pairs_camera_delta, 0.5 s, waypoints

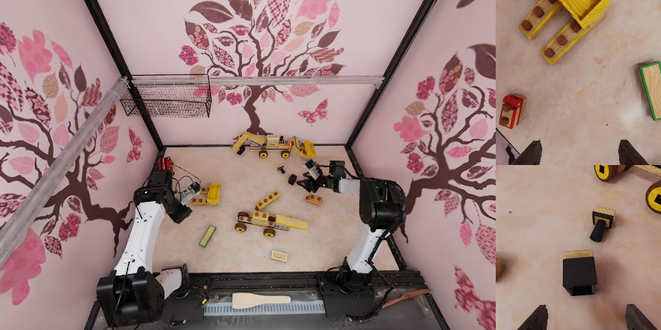R 274 71 1005, -66 -5 75, 63 -58 52, 59. L -261 175 796, 5 33 94, 70 66 -27, 59. Camera 887, 0 -63 -77

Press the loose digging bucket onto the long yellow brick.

R: position x=-9 y=-1 z=+4 rotation rx=+3.8 ry=-3.2 rz=-1.7 grip=+1 | L: position x=+0 y=+0 z=+0 grip=+1
